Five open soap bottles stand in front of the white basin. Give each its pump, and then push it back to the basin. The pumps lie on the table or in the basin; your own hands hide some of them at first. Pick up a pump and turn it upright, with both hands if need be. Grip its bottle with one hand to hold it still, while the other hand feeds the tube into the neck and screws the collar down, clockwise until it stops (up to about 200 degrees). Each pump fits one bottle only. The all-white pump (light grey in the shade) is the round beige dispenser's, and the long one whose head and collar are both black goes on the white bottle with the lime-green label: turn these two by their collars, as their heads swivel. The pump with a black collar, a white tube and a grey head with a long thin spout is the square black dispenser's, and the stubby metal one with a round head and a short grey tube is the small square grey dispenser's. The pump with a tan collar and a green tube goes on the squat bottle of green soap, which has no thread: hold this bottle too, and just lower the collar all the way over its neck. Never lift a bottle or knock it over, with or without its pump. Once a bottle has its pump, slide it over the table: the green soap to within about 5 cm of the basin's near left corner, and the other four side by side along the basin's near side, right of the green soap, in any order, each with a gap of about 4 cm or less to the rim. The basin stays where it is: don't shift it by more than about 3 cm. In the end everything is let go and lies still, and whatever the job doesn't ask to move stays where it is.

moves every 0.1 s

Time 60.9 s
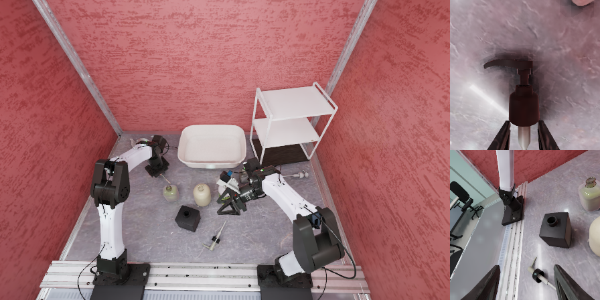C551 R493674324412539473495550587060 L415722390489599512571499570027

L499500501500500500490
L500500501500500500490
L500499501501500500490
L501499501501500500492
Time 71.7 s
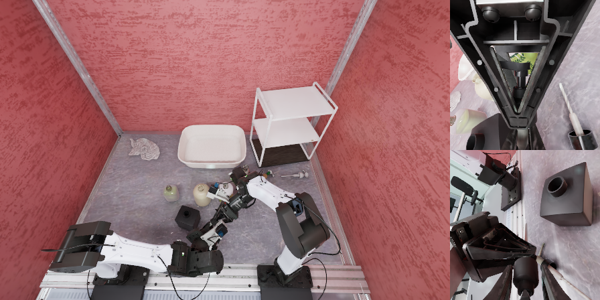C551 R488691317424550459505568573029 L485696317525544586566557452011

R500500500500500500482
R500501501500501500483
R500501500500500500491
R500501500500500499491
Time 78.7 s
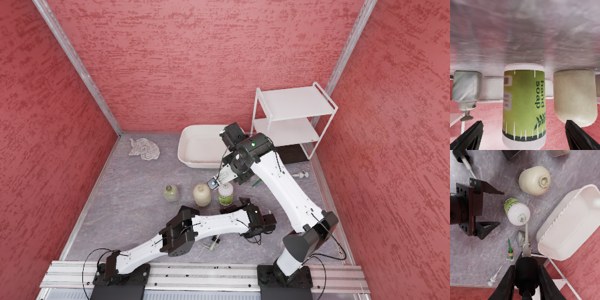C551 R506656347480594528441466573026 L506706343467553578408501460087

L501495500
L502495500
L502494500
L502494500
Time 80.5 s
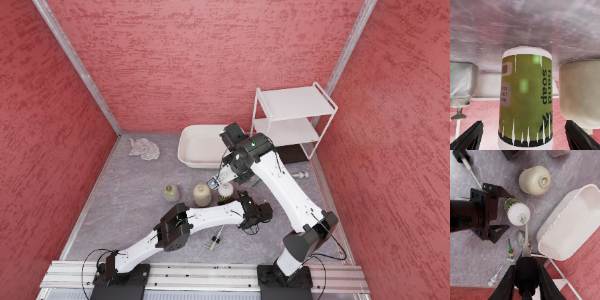C551 R506656347480594528442466574026 L504704351468554578408503460087

L495511513
L496509512500500501500
L497504512
L498502511
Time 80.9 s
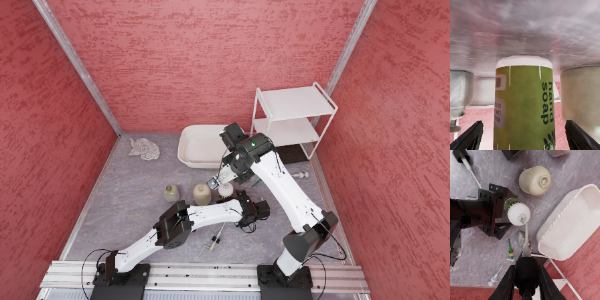C551 R506656347480594528442466574026 L502707353467554577408501460087

L497503510
L497503508501500500500
L497502508
L496502508501499500500
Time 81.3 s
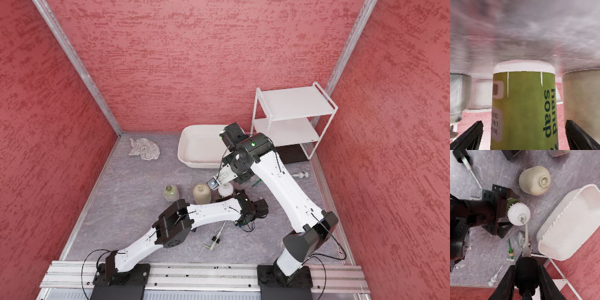C551 R506656347480594528442466574026 L501709355467554577408500460087

L497500507
L497499505
L498499504
L499499503
L499499503
L499499503
L499499503
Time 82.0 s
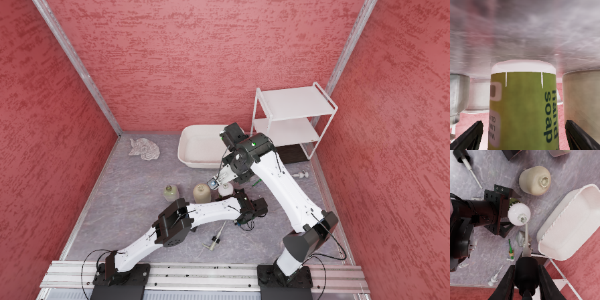C551 R506656347480594528442466574026 L501709356466554577408500460087

L499499503
L499499502
hold
hold
hold
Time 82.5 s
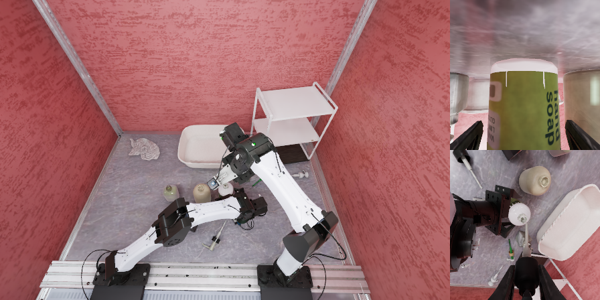C551 R506656347480594528442466574026 L501709357466554577409501460087

L500499500500501501460
L500500500500501501460
L500500500500500501460
L500500500500500500460
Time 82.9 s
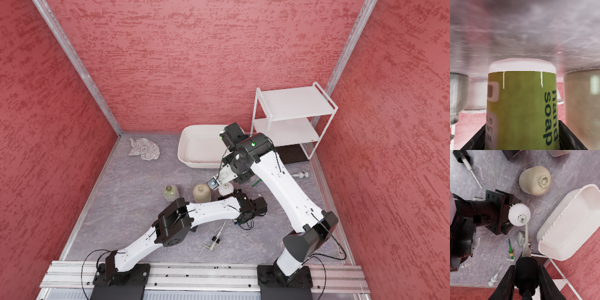C551 R506656347480594528442466574026 L501709357466554577408500460065

L500500500500500500460
L500500500500500500460
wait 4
R500504500498499500490
R499508500497499499490 L500501499
R499508500496498499490
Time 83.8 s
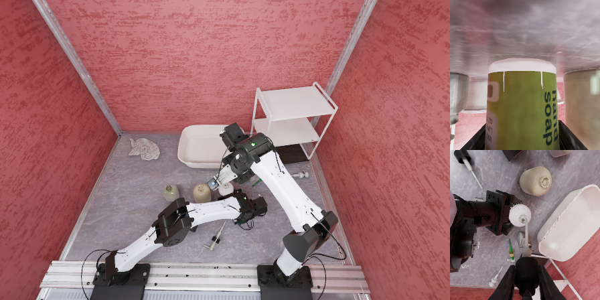C551 R506657346480594527442467574026 L501709357466554577408500460065

R498509501496499499490
R498509503496499499490
R498506503
R498507503498499499490
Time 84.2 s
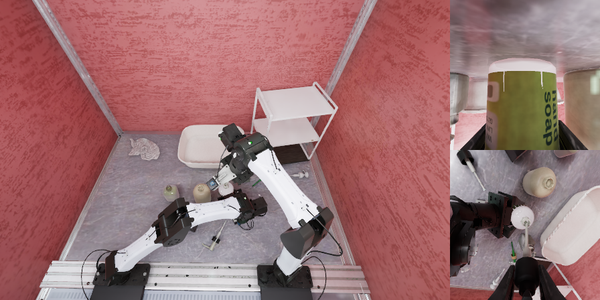C551 R506659347482595523441470575026 L501709357466554577408500460065

R498507503498499499490
R498506503
R498505502
R499503501
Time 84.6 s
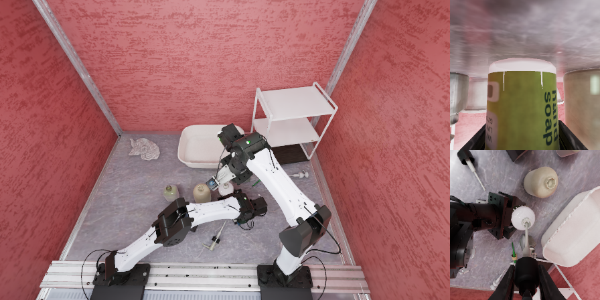C551 R505660347482596522441472576026 L501709357466554577408500460065

R499502501
R499502501
R499502501
R499502501
hold
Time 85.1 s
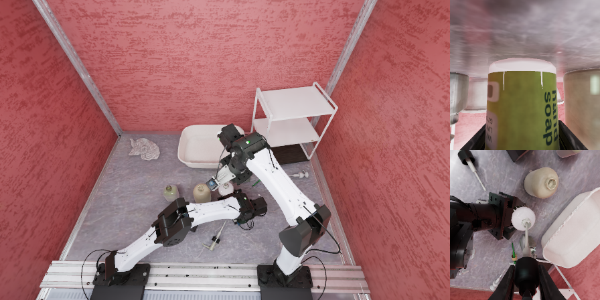C551 R505661347482596522440472575026 L501709357466554577408500460065

hold
hold
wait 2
R496510506498500498490
R493520511495500496490
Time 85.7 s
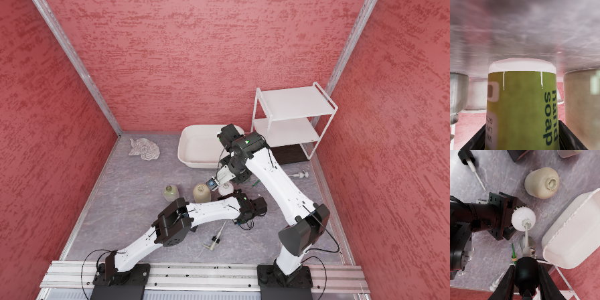C551 R505663348483597520440474576026 L501709357466554577408500460065

R492528513493500494490
R492528512492500494490
R493523511493500494490
R492519512494500494490
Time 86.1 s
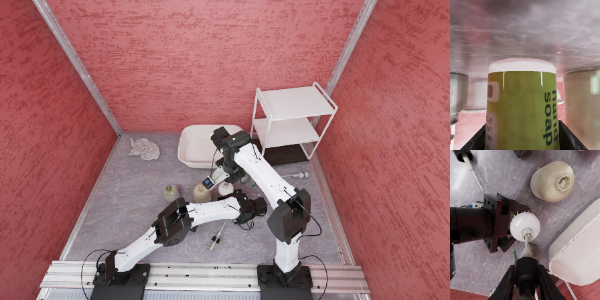C551 R502674353490599510439486578026 L501709357466553578408500460065

R493520510494500494490
R495523506494500493490
R498524503495500494490
R499522502496500495490
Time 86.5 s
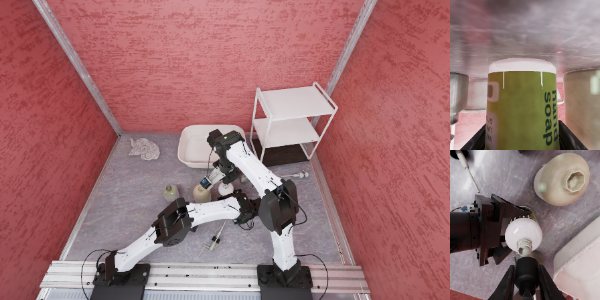C551 R500682355495600503438494578026 L501709357466553578408500460065

R499515502498500496490
R499513501499498497490
R499512500500496497490
R500511500501491498490
